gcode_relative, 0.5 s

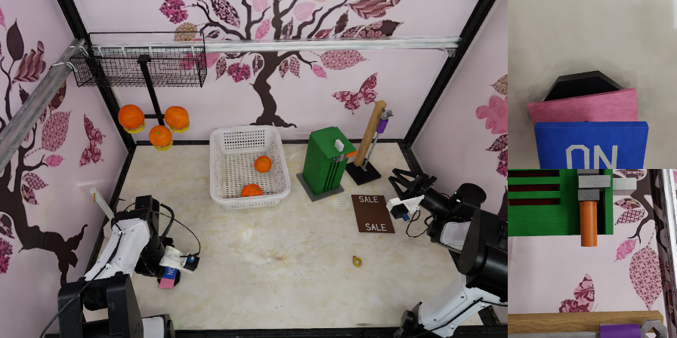R 395 -340 208, 77 63 1, -1 1 100, 34. L 188 331 75, -2 0 -100, -98 19 2, 41. Camera -139 77 873, 65 -1 -76, -2 -100 -1

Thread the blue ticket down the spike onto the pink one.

T1 G91 G1 X0.0 Y0.0 Z0.0 A0.0 B0.0 C0.0 S33.8
T2 G91 G1 X2.3 Y-0.1 Z-2.5 A0.2 B-0.8 C-0.3 S30.2
